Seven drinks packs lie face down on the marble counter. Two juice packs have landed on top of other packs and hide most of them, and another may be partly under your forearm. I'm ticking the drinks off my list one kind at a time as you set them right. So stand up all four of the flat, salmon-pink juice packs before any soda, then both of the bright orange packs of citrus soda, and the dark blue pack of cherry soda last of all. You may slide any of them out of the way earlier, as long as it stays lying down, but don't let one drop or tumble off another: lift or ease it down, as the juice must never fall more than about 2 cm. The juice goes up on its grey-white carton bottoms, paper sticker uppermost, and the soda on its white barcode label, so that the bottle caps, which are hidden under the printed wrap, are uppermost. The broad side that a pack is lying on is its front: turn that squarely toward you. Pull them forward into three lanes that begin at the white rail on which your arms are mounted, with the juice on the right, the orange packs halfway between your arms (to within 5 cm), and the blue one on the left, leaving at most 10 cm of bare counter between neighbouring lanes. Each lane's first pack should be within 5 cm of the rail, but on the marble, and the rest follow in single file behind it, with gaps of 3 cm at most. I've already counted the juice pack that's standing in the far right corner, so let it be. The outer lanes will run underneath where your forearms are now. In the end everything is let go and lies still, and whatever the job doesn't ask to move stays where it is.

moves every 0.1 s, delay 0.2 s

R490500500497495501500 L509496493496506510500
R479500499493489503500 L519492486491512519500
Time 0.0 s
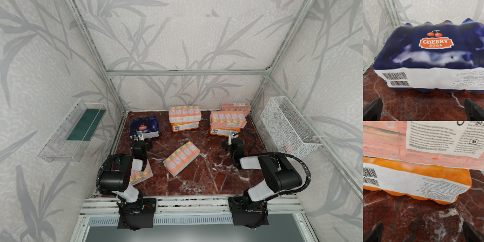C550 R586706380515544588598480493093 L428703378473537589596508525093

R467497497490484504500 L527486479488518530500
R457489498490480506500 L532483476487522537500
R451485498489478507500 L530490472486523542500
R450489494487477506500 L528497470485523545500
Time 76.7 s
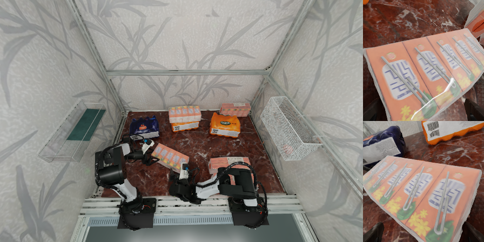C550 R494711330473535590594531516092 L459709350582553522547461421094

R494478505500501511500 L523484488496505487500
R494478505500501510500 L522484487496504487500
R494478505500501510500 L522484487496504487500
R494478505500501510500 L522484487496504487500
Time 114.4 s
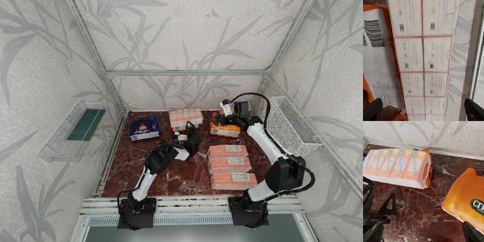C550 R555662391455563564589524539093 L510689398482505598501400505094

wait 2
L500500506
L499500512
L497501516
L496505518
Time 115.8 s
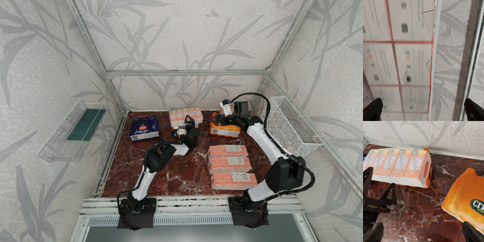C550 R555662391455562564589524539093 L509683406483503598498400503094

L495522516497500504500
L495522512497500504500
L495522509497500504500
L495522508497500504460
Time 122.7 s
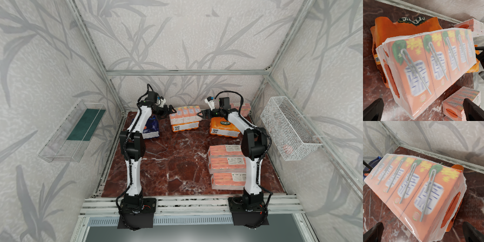C550 R534681419423548542562546563093 L482678413563569535576435491091

L499502501
L499502501
hold
hold
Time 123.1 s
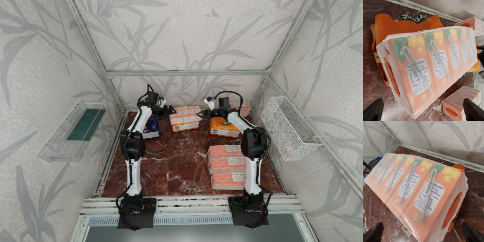C550 R533681419422548541562546563093 L482679413563570534576435492091

hold
R494503498 L507503502
R488505498 L512506503
R485508497 L514508505
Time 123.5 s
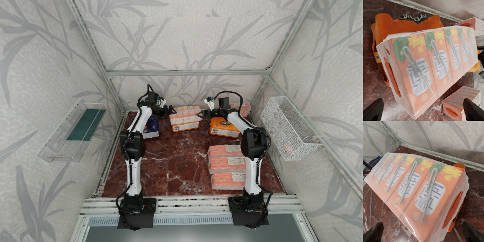C550 R533681419422548541562547563093 L482679413563570534576435492091

R486509498 L516508505
R494510500 L511506504
R496511499500501499500 L508502504502499500500
R494509497500500500500 L505499503502499499500
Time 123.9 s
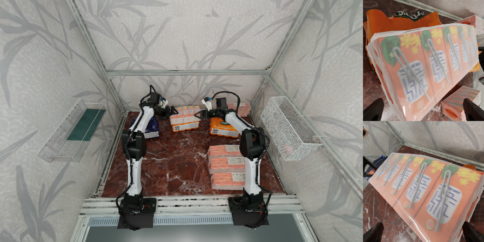C550 R528681418421547539560547564093 L486681413564569533575435492091

R491509496 L507499502502500499500
R489508494500498500500 L509500500501501498500
R487508492500497501500 L511500499
R487507491500496501500 L510499499
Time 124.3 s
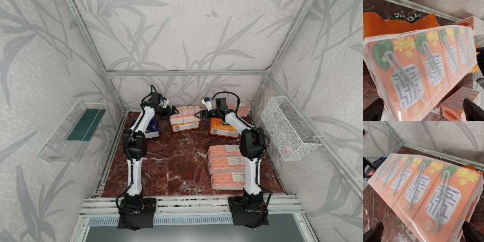C550 R528681418421547540561547564093 L487680414564568534575434490091

R487507491500496501500 L510500499
R487507491500496501500 L510500499
R487507491500496501500 L510499499
R487507491500497501500 L510499499
R488506491499497501500 L510499499
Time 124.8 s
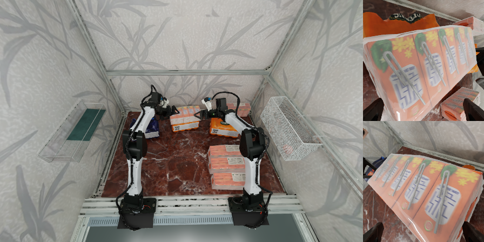C550 R528681418421547540561547564093 L487680414564568534575434491091

R488505491498497500500 L510500499501502498500
R489503490498496500500 L509500499501502498500
R489503490498496500500 L509500499501503498500
R482501484497494501500 L516494495503505496500
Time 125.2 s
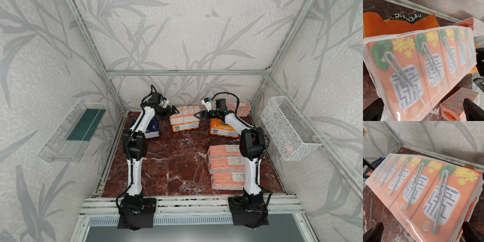C550 R528682419421546541561546564093 L487680414564568535575434492091

R475498478496491502500 L523487492504507494500
R475496475496490503500 L524486488503507493500
R476494472496489503500 L526485484503507493500
R477494467497489504500 L527484478503507493500
R478493464497488504500 L528484474502507493500
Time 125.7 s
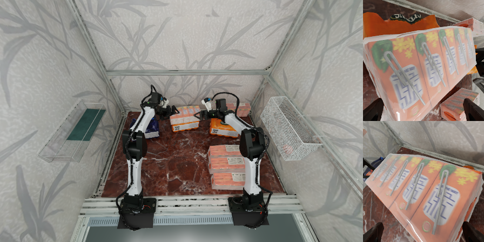C550 R528682419421546541561546564093 L487680414564568535575434491092

R478492462496488504500 L529484472500507493500
R478492464495488504500 L529484473499507493500
R478492464494488504500 L528484473498507493500
R479492463494488504500 L529484471498507493500
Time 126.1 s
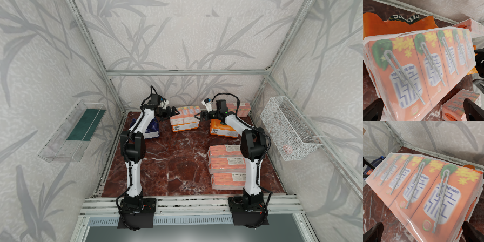C550 R528683417421545542561545566093 L487680413564567538575434489092

R479493462494487504500 L529484469498508493500
R480493461494487504500 L529484468498507493500
R480493461494487504500 L529484469498507492500
R480493463494487505500 L528484472498508492500
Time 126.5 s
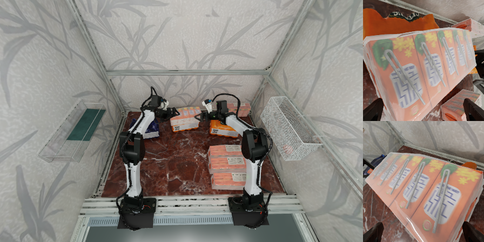C550 R529683415421546542561545566093 L488680410563566540575435490092

R479493465494487505500 L528484475498508492500
R479492468494488505500 L527484478498508493500
R479492468494488505500 L527484478498508493500
R479492468494488505500 L527484478498509493500
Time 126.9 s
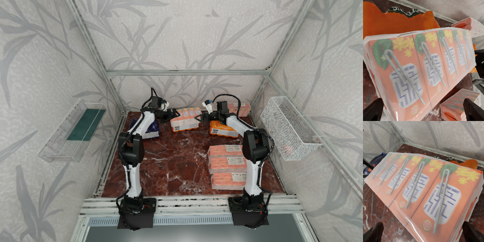C550 R529683413421546541561544566093 L488680408563566540575434491092

R479492468494488505500 L527484478498509493500
R478492468494488505500 L527484478498509493500
R478492468494488505500 L527484478498509493500
R479492469494488505500 L527484478498509493500
R479492466494488505500 L528484475498509493500
R480492463494488505500 L528484472498509493500
R480492460494488505500 L528484470498509493500
R480493463494488505500 L528484471498509493500
R479493466494488505500 L528484474498509492500
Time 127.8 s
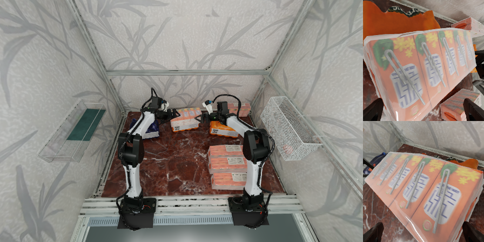C550 R529683412421546541561544566093 L488680408563567540575435491092

R478492469494488505500 L527484477498509492500
R478492470494488505500 L527483478499509492500
R478492470494488505500 L527483478498509492500
R478492470494488505500 L527483478498509492500
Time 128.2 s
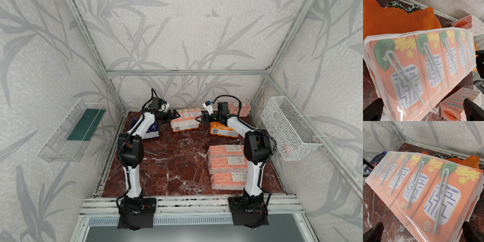C550 R530683411421546541560544566093 L489680406563567540575435491092

R478492470494488505500 L527483478498509492500
R478492470494488505500 L527483478499509492500
R489498478494493502500 L516490484498505496500
R499504486495498500500 L504498489498501500500
R510506493495501498500 L493501490497498502500
R521507499495505496500 L483504491495495505500
R530502498494505495500 L475497487496493507500
R538495498495505495500 L467487486498491509500
R539486492496507492500 L472471485505480514500
R538476487498509491500 L480456485512470519500
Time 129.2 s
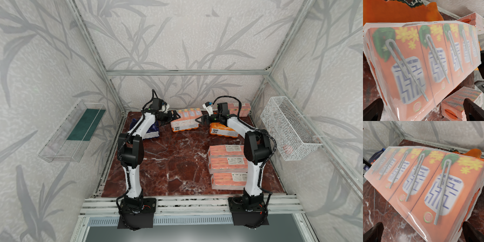C550 R531685409422549539561547564093 L488682404561570538577436494092

R534463482501510489500 L499449489519461515500
R533457480504512488500 L513448498525457509500
R534462480504513487500 L517465504527452499500
R534470480503513487500 L515479509528448491500
